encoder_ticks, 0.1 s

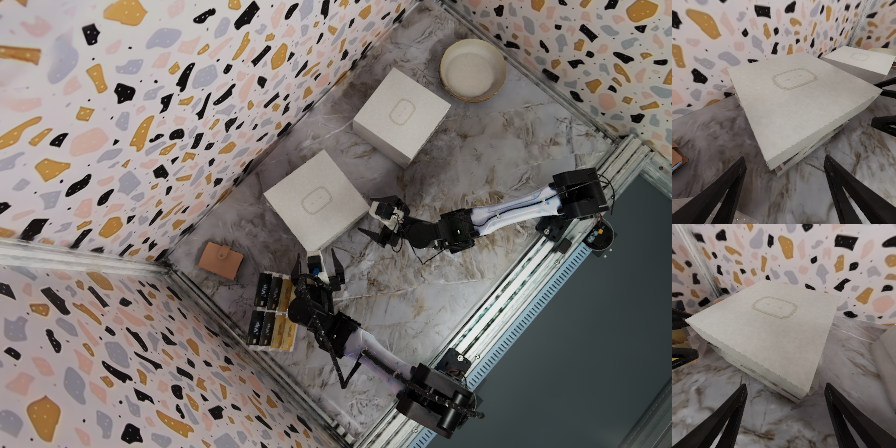R joints 52 120 78 12 33 17, 419 79 122, 88 24 -40, 26 -97 1, 80. L joints 8 106 57 12 46 27, 461 244 118, 65 -64 -41, -70 -72 2, 81. Camera 367 282 1164, 10 -13 -99, -79 -62 0
2639,3418,2940,2187,2420,2243,80,2142,3249,2698,2184,2570,2352,81

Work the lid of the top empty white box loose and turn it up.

2633,3432,2951,2194,2416,2238,80,2128,3260,2708,2194,2556,2339,80
